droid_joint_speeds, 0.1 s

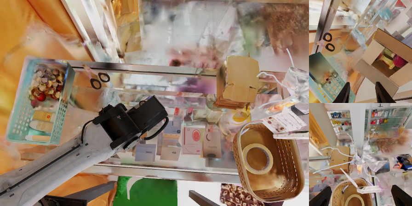R joints -19 50 65 -49 -15 -11, 270 -356 315, 85 -1 -53, 0 -100 1, 95. L joints -45 102 77 -62 -26 2, 290 126 105, 35 28 -89, -65 -61 -45, 41. Camera 164 7 739, 28 3 -96, 11 -99 0

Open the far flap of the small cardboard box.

[0.00, 0.00, 0.00, 0.00, 0.00, 0.00, 0.00, 0.01, -0.08, -0.13, 0.23, 0.04, 0.81, 0.57]
